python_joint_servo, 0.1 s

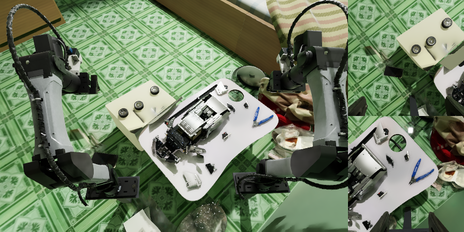R joints -8 75 90 -82 -3 -3, 265 -327 541, 38 0 -92, -8 -100 -3, 48. L joints 14 77 97 -84 5 12, 274 350 570, 45 1 -89, 2 -100 0, 93. Camera -181 34 1121, 52 1 -86, -3 -100 -3
right.servo_j([-0.142, 1.315, 1.570, -1.438, -0.055, -0.049])
right.gripper.move(0.048)
left.servo_j([0.241, 1.349, 1.692, -1.458, 0.092, 0.201])
left.gripper.move(0.093)

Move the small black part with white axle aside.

right.servo_j([0.062, 1.254, 1.327, -1.330, 0.032, 0.448])
right.gripper.move(0.040)
